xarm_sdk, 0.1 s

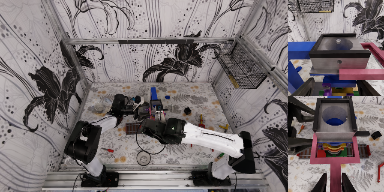R 220 -16 246, 70 3 -71, 6 -100 1, 26. L 327 33 222, 11 -98 -14, -99 -11 -2, 71. Camera -129 58 897, 64 0 -77, -1 -100 -1
right.set_servo_cartesian([219.5, -16.2, 246.3, 178.8, -44.6, 4.0])
right.set_gripper_position(245)
left.set_servo_cartesian([327.2, 32.9, 222.4, -170.0, -81.9, -93.8])
left.set_gripper_position(661)

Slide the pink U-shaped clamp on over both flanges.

right.set_servo_cartesian([213.1, -16.5, 250.4, 180.0, -45.1, 3.6])
right.set_gripper_position(252)
left.set_servo_cartesian([324.5, 39.3, 217.2, -176.7, -81.4, -88.3])
left.set_gripper_position(671)
